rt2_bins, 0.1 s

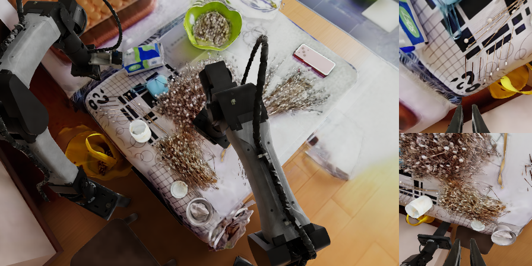R 293 17 207, 2 24 -97, -17 -96 -24, 14. L 341 437 142, 3 -6 -100, -85 -52 1, 13. Camera 95 -54 786, 31 15 -94, 43 -90 0

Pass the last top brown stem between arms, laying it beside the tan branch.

0 128 128 128 128 128 128 219 128 128 128 128 128 129 220
